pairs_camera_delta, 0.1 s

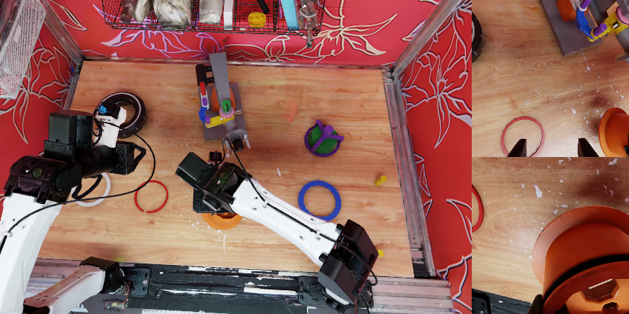R -67 122 778, -21 30 93, 98 7 20, 10. L -243 -14 706, 34 -17 93, 94 11 -32, 38. Camera 890, -1 -38 -93

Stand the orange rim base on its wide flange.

R: position x=+6 y=+13 z=+15 rotation rx=-2.9 ry=+8.4 rz=-0.7 grip=-10 | L: position x=-11 y=+0 z=+12 rotation rx=+0.7 ry=-6.4 rz=+2.5 grip=+1
